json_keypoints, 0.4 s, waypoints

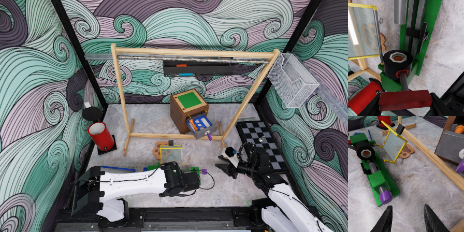R 213 -151 149, 46 78 -43, 86 -51 0, 40. L 133 113 140, 46 20 -87, -87 -11 -48, 63. Camera -128 68 888, 65 0 -76, -1 -100 0
{"right": {"points": [157.3, -243.8, 199.9, 187.1, -135.3, 148.6, 238.5, -165.7, 148.8]}, "left": {"points": [78.2, 88.8, 244.3, 96.9, 108.2, 120.3, 168.7, 117.6, 160.1]}}

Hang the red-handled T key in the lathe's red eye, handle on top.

{"right": {"points": [157.6, -243.9, 200.0, 187.4, -135.4, 148.6, 238.7, -165.8, 148.9]}, "left": {"points": [80.0, 87.9, 245.8, 117.3, 106.9, 131.5, 152.3, 114.6, 151.6]}}
